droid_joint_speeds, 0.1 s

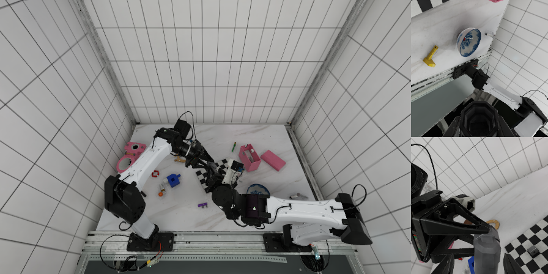R joints 79 78 59 -7 60 60, 209 22 286, 93 29 -22, 10 -80 -59, 51. L joints -23 94 89 -68 56 -46, 256 45 261, -18 -83 -53, 33 -56 76, 34. Camera -119 57 882, 64 1 -76, 0 -100 0

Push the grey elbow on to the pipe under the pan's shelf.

[0.00, 0.00, 0.00, 0.00, 0.00, 0.00, 0.47, 0.00, 0.01, 0.02, -0.01, -0.02, 0.00, 1.00]
